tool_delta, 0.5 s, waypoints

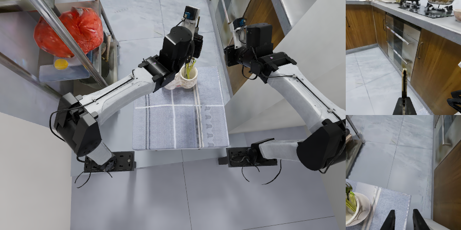R 225 592 454, -22 67 71, 95 0 30, 23. L 81 494 457, 43 22 87, 90 -6 -43, 5. Camera 804, 1 96 30, 100 -1 0

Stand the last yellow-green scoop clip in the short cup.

R500500500500500500501 L433496509500500500495
